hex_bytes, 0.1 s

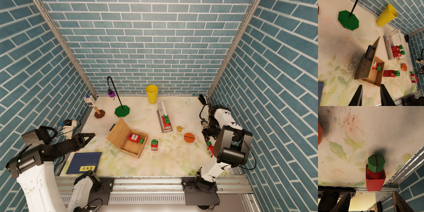R 354 707 297, 13 95 -29, 97 -5 25, 64. L -345 531 241, 42 57 71, 81 -58 -1, 26. Camera 801, 1 77 64, 100 -1 0

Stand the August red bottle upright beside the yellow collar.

7F381B8108037DB802554800800800800800800B9B
